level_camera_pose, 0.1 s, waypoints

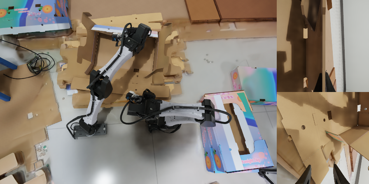R 70 837 317, 1 59 81, 27 -78 57, 36. L -44 739 675, -37 39 85, 6 -90 44, 3. Camera 1017, 3 93 36, 100 -3 0
R517709329501559581527422557036 L489685419463539585506410544003

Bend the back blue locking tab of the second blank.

R511718326500556583498417555041 L487687419455535582502409541000
